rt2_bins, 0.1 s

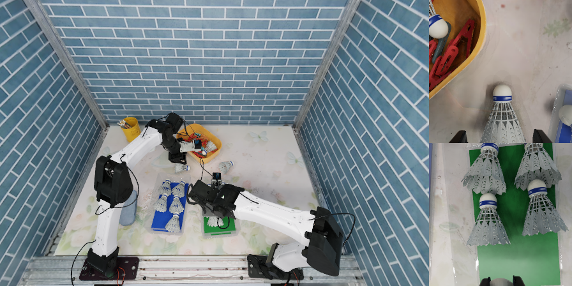R 187 -80 136, 39 7 -92, 2 -100 -7, 19. L 429 63 113, 11 -33 -94, -99 -8 -9, 48. Camera -121 -67 881, 64 -1 -77, 0 -100 1

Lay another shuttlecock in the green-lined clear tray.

0 128 128 127 128 128 128 209 128 128 128 128 128 128 123
